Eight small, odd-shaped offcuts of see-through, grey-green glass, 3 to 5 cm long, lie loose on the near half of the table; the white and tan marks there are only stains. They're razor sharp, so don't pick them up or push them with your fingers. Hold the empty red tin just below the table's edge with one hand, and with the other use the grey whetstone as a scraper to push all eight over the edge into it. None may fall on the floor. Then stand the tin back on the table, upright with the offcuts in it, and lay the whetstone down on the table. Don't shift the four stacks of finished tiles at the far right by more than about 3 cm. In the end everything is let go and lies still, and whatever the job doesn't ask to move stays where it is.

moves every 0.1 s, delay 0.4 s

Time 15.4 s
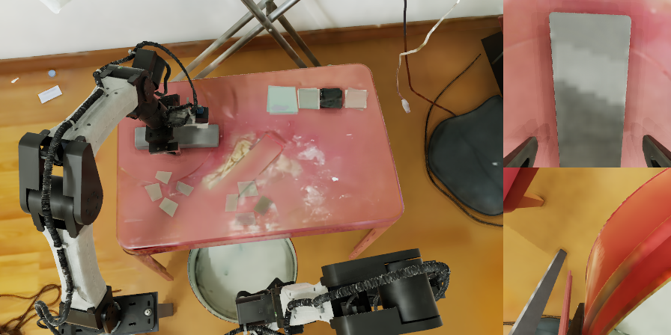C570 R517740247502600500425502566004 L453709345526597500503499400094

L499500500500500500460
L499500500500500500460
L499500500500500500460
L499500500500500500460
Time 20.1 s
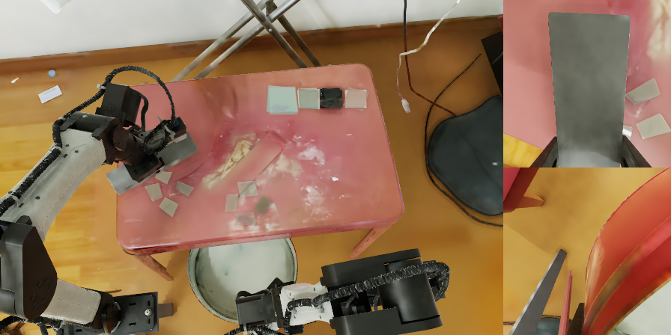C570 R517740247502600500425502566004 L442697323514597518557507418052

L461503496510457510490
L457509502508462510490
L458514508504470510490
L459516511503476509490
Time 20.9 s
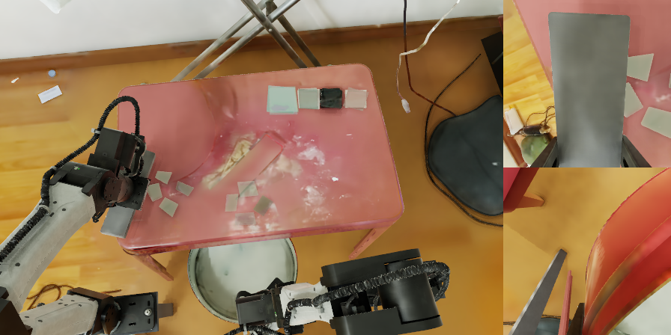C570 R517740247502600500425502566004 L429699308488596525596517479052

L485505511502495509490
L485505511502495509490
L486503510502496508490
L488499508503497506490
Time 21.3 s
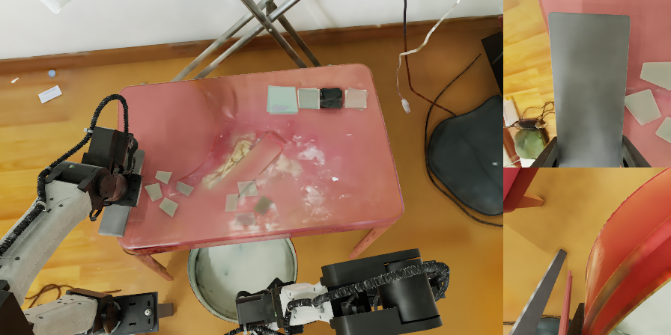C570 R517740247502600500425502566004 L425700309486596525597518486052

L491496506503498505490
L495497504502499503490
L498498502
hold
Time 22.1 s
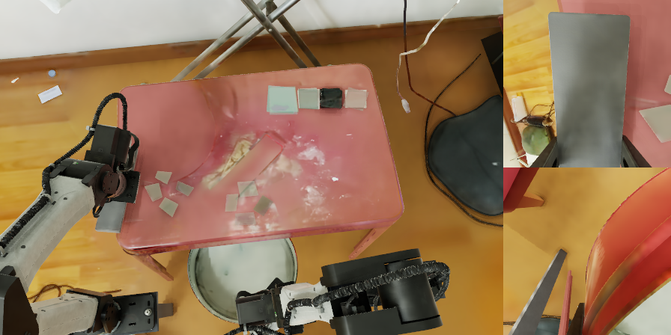C570 R517740247502600500425502566004 L421702312478594526596526491052

L501512500
L500518500
L500524498
L499527496
L499526496
L499514498
L500505497
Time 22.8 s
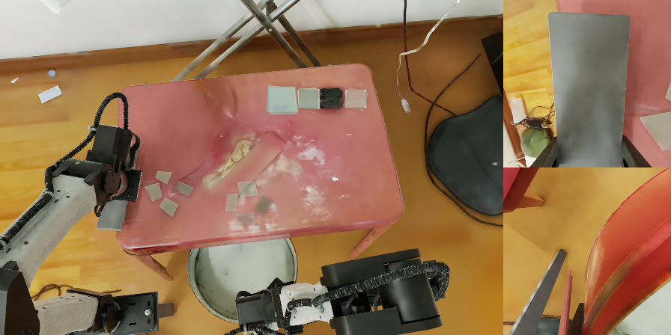C570 R517740247502600500425502566004 L422704313478594527596526491052

L505505497500503500490
L510505497500505500490
L521505496500509500490
L531505494500513500490
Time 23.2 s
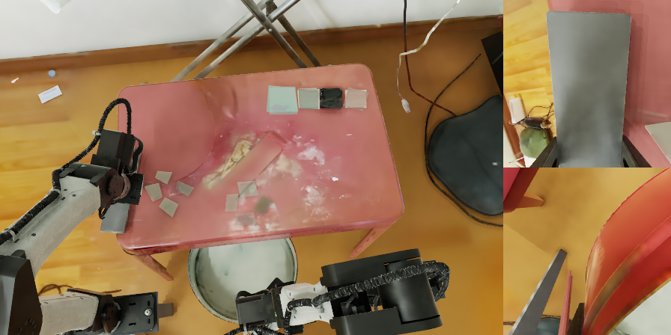C570 R517740247502600500425502566004 L422708312477594526596526491052

L540506490499517500490
L542506487498518500490
L541506484498518500490
L540507482498518500490
L540507480498518500490
L539507478498518500490
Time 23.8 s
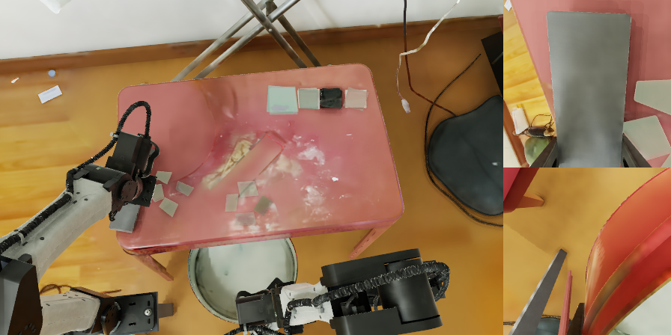C570 R517740247502600500425502566004 L431707313481593530594526479052

L538507476497518500490
L536507474497518500490
L535507472497518501490
L534507470497518501490
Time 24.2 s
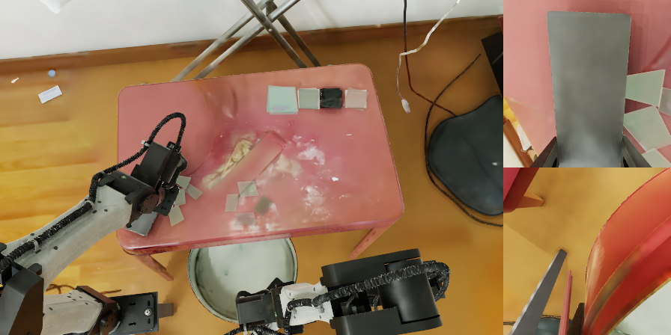C570 R517740247502600500425502566004 L444707310487593534589527462052

L533507468497518501490
L531507467497518501490
L528507467497517501490
L525507467498516501490
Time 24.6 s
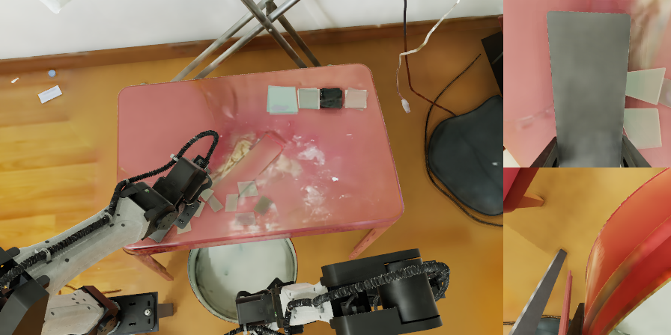C570 R517740247502600500425502566004 L457707304493593536580527446052

L518506472498513501490
L513506476498511501490
L506502482498507501490
L503498486498505501490
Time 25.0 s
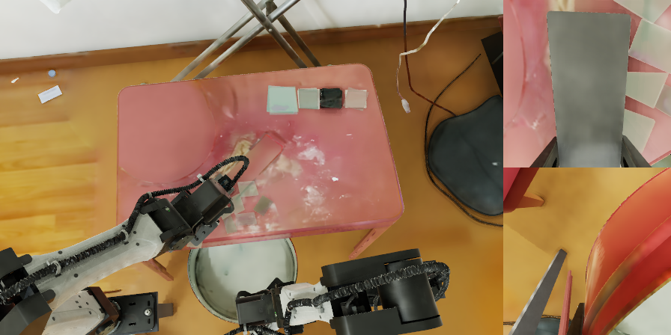C570 R517740247502600500425502566004 L468707297500593536568527432052

L500492489498504501490
L499486491498503501490
L500482496498504501490
L504479501499505500490
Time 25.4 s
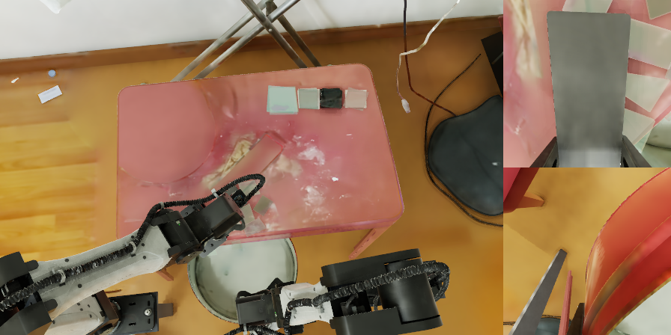C570 R517740247502600500425502566004 L473707292504593536561527426052

L508481509499509498490
L509484515499512499490
L510487525498516499490
L515490531498521500490
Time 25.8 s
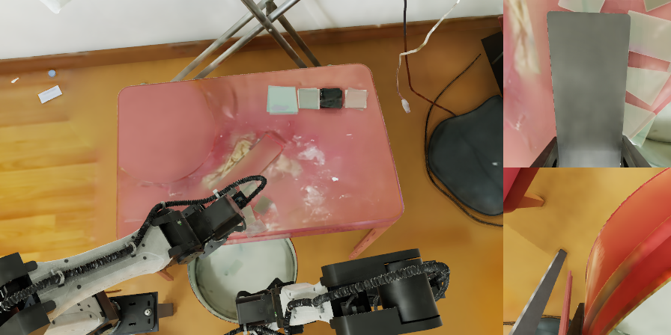C570 R517740247502600500425502566004 L473706291502594535560527425052

L515495522498519500490
L518496523498521499490
L522494526498523498490
L524492532498523497490
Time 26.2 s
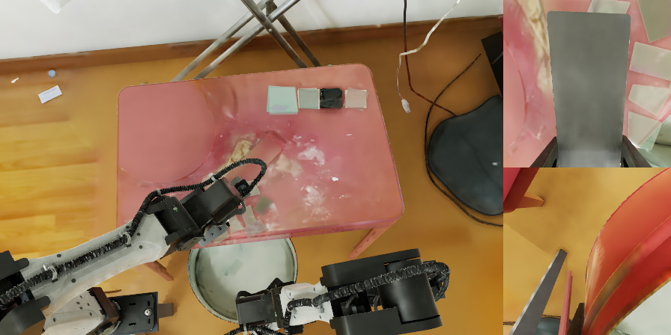C570 R517740247502600500425502566004 L474701298505593536556527422052

L526490536499524496490
L525490532499525496490
L524492527499524496490
L521493520498521496490
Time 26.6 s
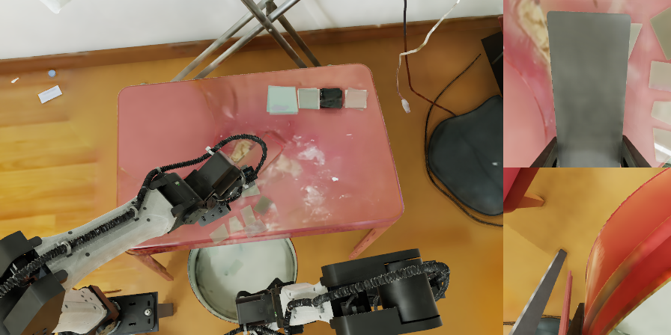C570 R517740247502600500425502566004 L477701308508594533544527414052

L519494514498519496490
L517495510497517496490
L515495507497515496490
L514496504497513497490
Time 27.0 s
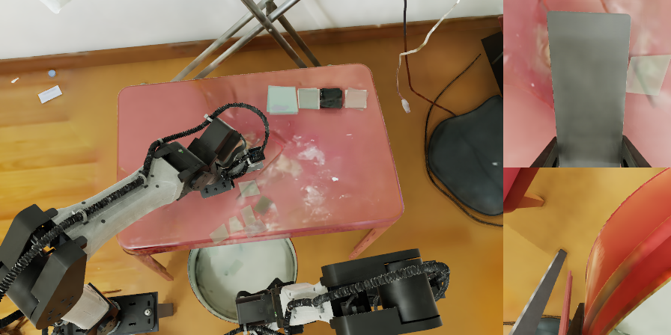C570 R517740247502600500425502566004 L481699321513594533530528409052

L513496502497511497490
L513496501497511496490
L512496502496510496490
L511495503496510496490
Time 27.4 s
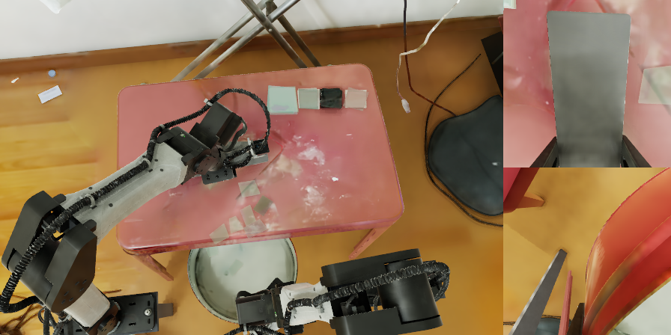C570 R517740247502600500425502566004 L483698327517593531520528406052

L511495501497509496490
L511496498497508496490
L510497494497507496490
L510497494497506496490
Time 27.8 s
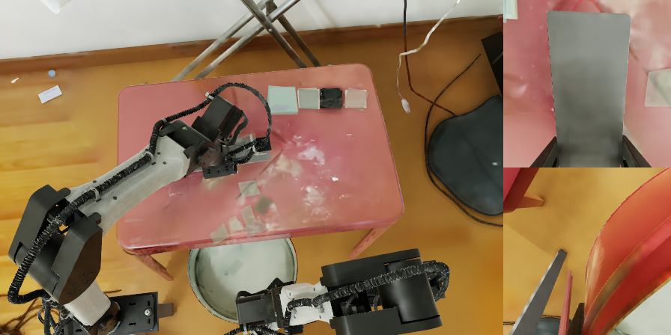C570 R517740247502600500425502566004 L484698329518594530515528405052

L510496494497506495490
L510496494497506495490
L509496495497505496490
L507497497498503497490
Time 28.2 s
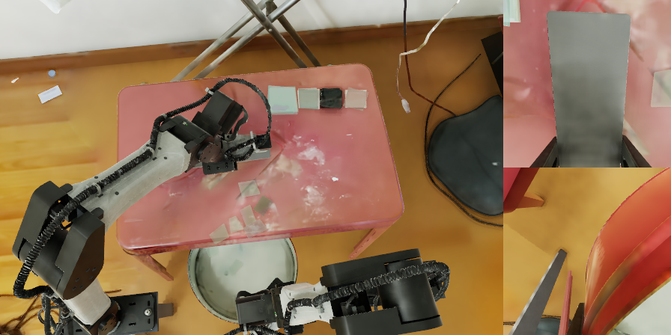C570 R517740247502600500425502566004 L484698330518594530513528405052

L504498498499502498490
L502500498
hold
hold
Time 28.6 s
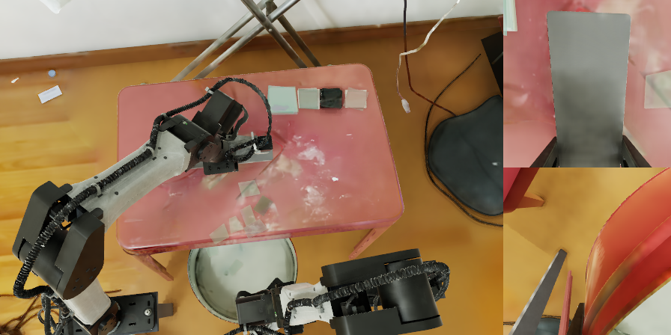C570 R517740247502600500425502566004 L486697329522594527510526404052

hold
hold
R506500501 L505509500
R512500501 L511516500
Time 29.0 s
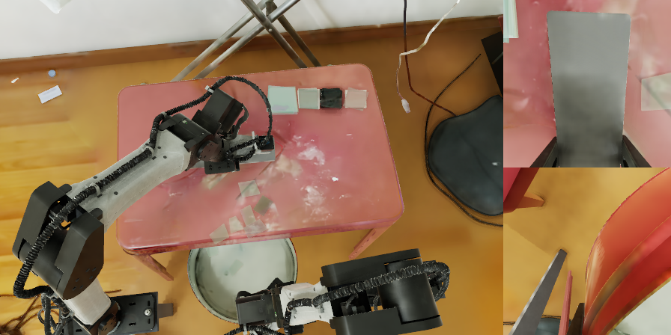C570 R517740247502600500425502566004 L487697329524593526509525404052

R518500501 L512525500
R519498501 L512530502
R511496500 L511529501
R500493499499500504496 L508530500
R493493498499500505496 L505522492
R494494498499500505496 L505514485
R495494498499500504496 L506509473
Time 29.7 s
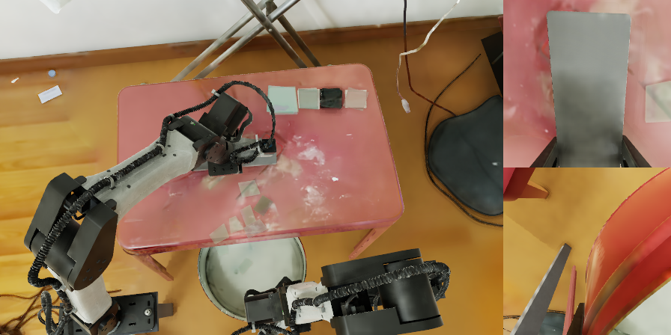C570 R523741248507600501425504566004 L489703330523594524508523403052

R496494498499500504496 L506509461
R497495498499500503496 L507510450497498499490
R499497499 L506510441494498500490
L503510439493498501490
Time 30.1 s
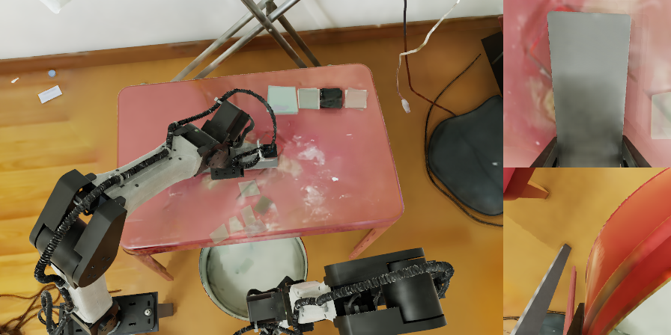C570 R523741248505600501425503566004 L489708329523594527508526404052

L500510439493498501490
L497510440494498502490
L495510441494497502490
L494510442494497503490
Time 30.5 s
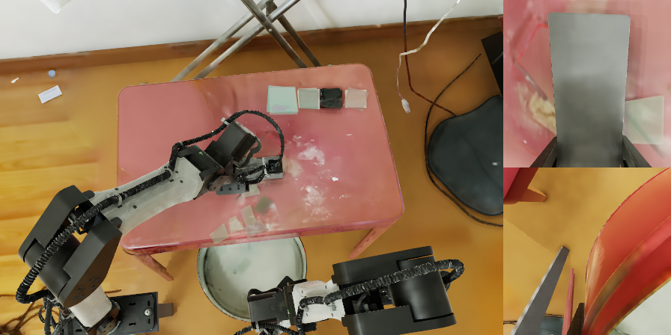C570 R522740248502600500425502566004 L492707321524592532508530405052

L493509444494497503490
L491509445495497503490
L490509445495496504490
L488508451495496504490
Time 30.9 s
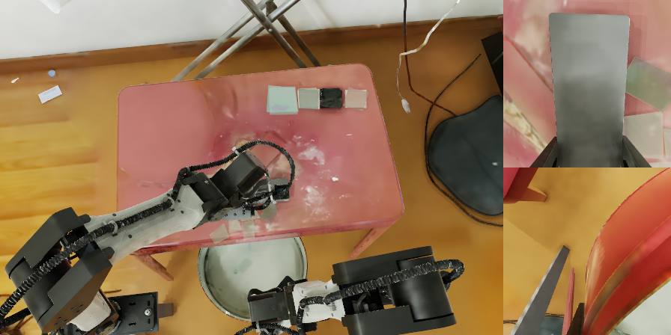C570 R523740248503600500425502566004 L495707307525592531508530405052

L487508458496496504490
L485504469497496504490
L484500477497495504490
L486491487499495503490
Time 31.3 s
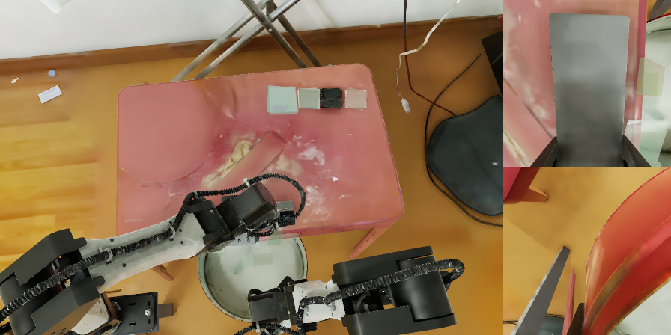C570 R523740248503600500425502566004 L498708293526592529507528404052

L488483493500496502490
L488478497501495501490
L490473500501495499490
L490473506501492497490
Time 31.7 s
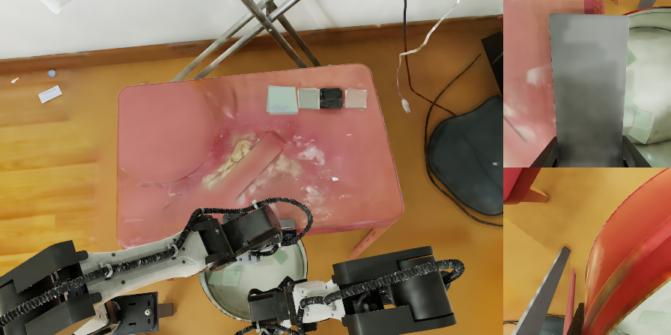C570 R523740248503600499425503566004 L498709284523594525506525403052

L487476510501490496490
L478481517500485496490
L470484522499481497490
L462486525498477497490
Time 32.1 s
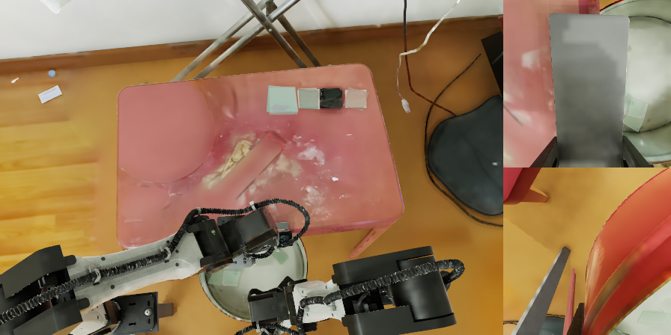C570 R523740248503600499425503566004 L494706283520595524507523403052

L457489524497476497490
L464494515497481498490
L462496513496481498490
L461497513495480498490
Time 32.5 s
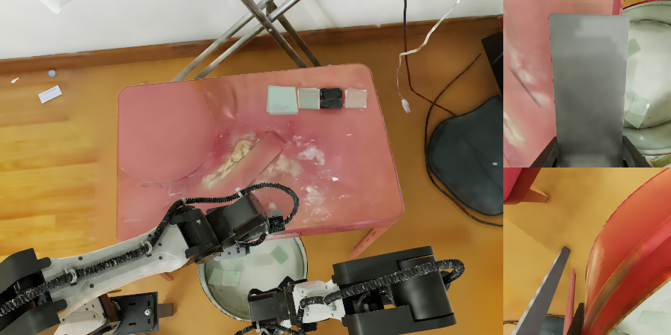C570 R523740248503600499425503566004 L490702288520595525520521404052

L466497510495482498490
L464496513496481498490
L463496513495480498490
L468497509496483498490
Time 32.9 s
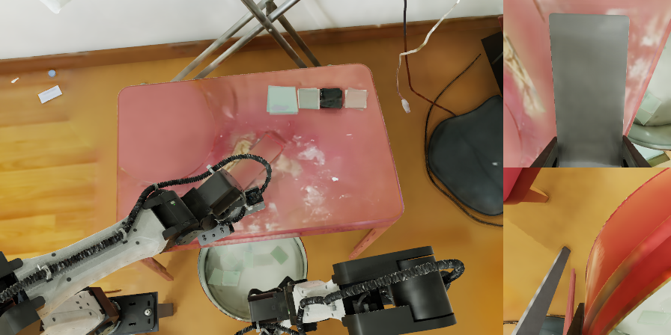C570 R523740248503600499425503566004 L480699295519595526539517409052

L465495512496481498490
L466493513496480497490
L471493510496483497490
L471491513497482498490
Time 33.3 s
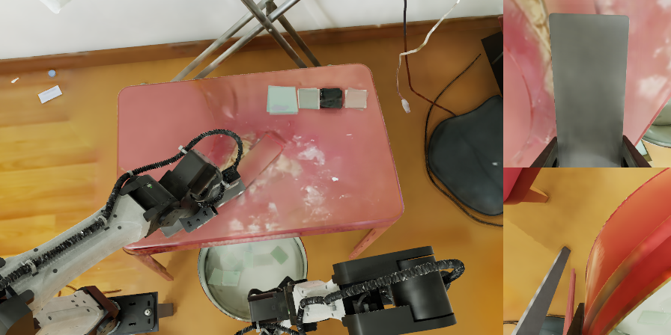C570 R523740248503600499425503566004 L469698301516596525556512418052

L476489512497484497490
L477488514498484496490
L482491511499487497490
L485494507498489498490
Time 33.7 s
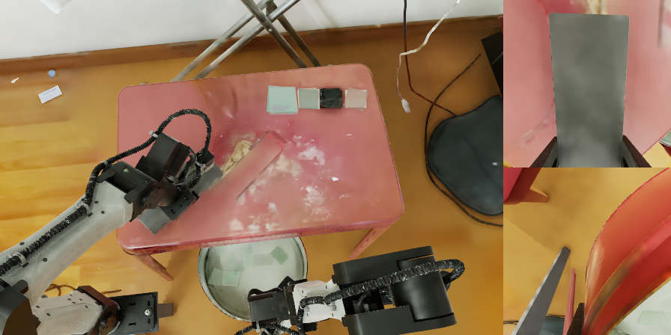C570 R523740248503600499425503566004 L459699306513597522570507429052

L488495504497491498490
L488495505497491498490
L489496506497491499490
L491498504497492499490
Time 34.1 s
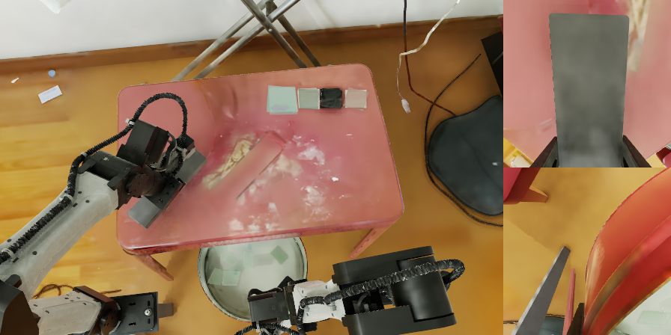C570 R523740248503600499425502566004 L452696310513596523579504439052

L491499503497493499490
L491499502497493499490
L491499503497493499490
L493499502497494500490
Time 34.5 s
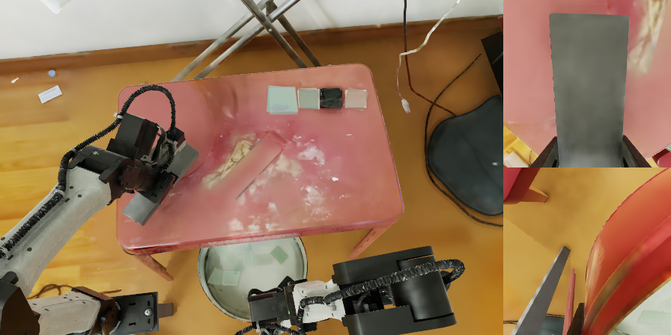C570 R523740248503600499425502566004 L449695313513596523583503444052

L496499500498495500490
L497500499498496500490
L498500498498496500490
L498500498498496500490
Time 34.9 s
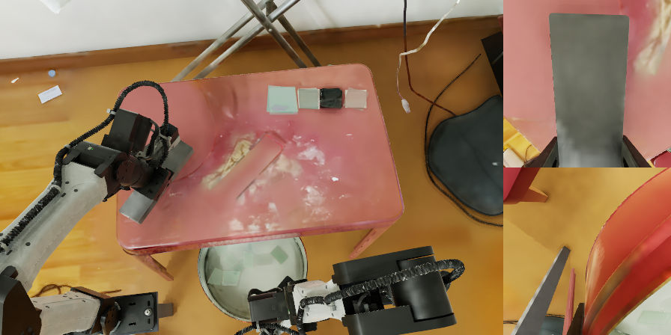C570 R523740248503600499425502566004 L446695314512597522585501447052

L498500498498496500490
L498500498498497500490
hold
hold
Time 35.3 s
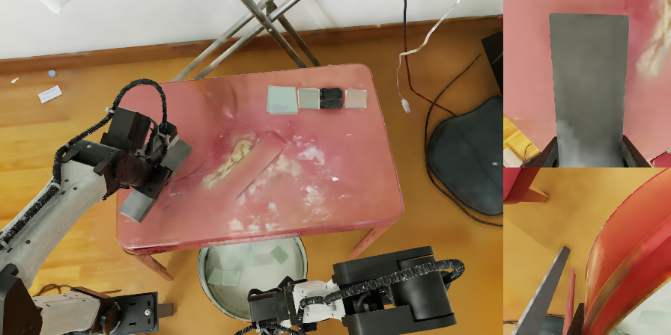C570 R523740248503600499425502566004 L446695314512597522586501448052

hold
hold
hold
hold
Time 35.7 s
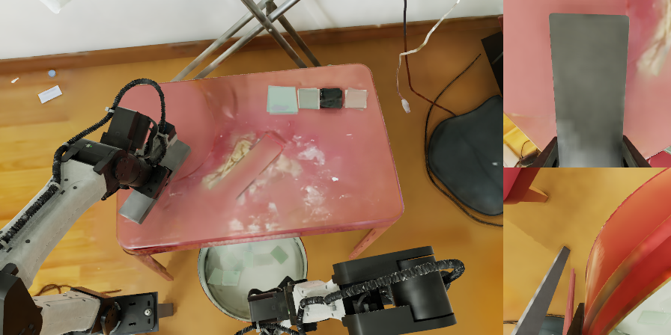C570 R523740248503600499425502566004 L446695314512597521587500451052

R500501487 L500510501501500500490
R500502474 L500520501
R500504454 L500530501502500499490
R498506441 L500538500
R499507443500504499496 L499535499
R503510453501506497496 L501527502503501499490
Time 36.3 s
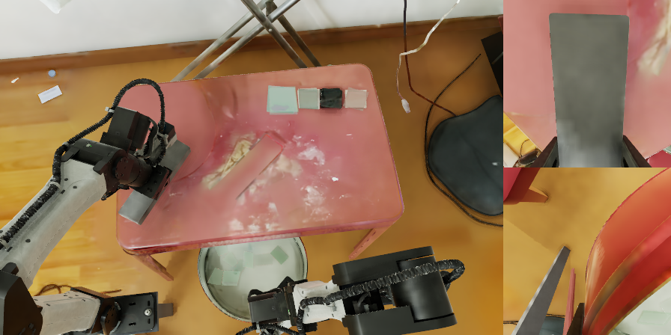C570 R523740247502600500425502566004 L446695314512597521587500451052

R508501469502508495496 L502519504504501498490
R510491480502508494496 L502517504504501498490
R511475492503506494496 L501515501503501499490
R514461500503505494496 L501512499
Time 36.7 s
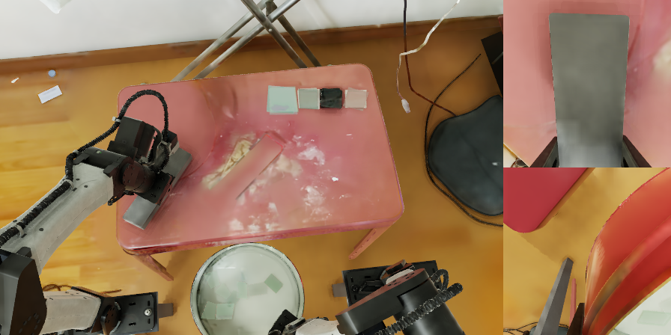C570 R521739228498600498421499561004 L445704313511598519587499452052

R513438503503503494496 L501509498
R512422503503502494496 L501508498
R513416504504501493496 L500508497
R518417507505500492496 L500508496
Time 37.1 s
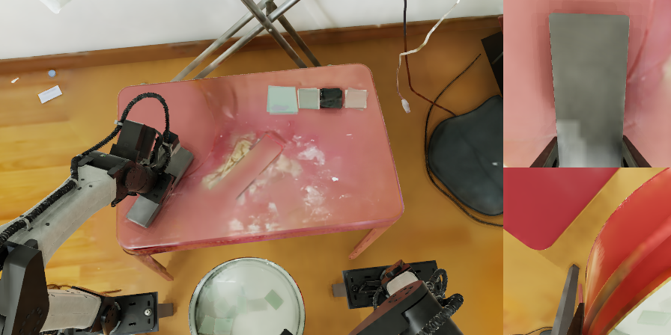C570 R520735221497600498424499565004 L445707314512597522588500452052

R524431512506500489496 L500507496
R527443516507501488496 L501504498
R527458526507504488496 L500502498
R524465535506507489496 L500502498
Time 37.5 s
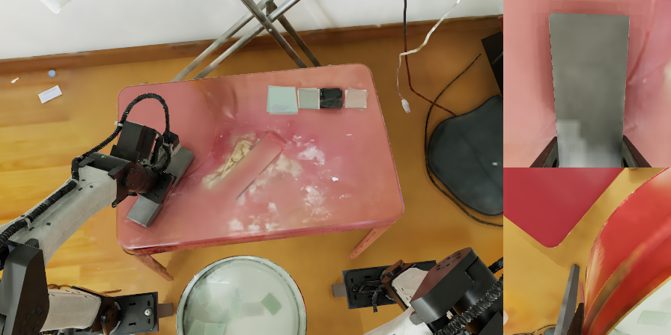C570 R516710218492600494425498566004 L445708314512597522588500452052

R521477547504512491496 L500501498
R518486554503514492496 L500501498
R518495567502518493496 L500501498
R521505576502519493496 L500501498
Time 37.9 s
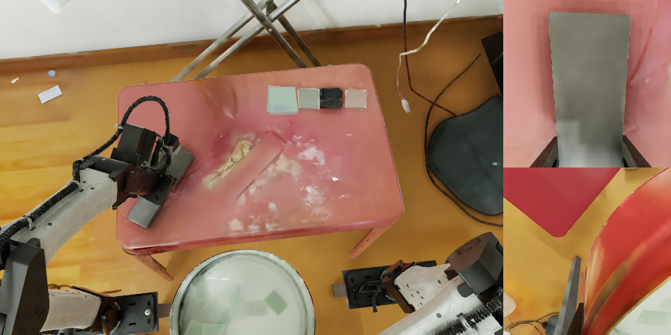C570 R518692220495600496426499567004 L445709314513596523588500452052

R524510585502521491496 L500501498
R524511586501521491496 L499501498
R521510583500520493496 L499501498
R519510581499519494496 L499501498
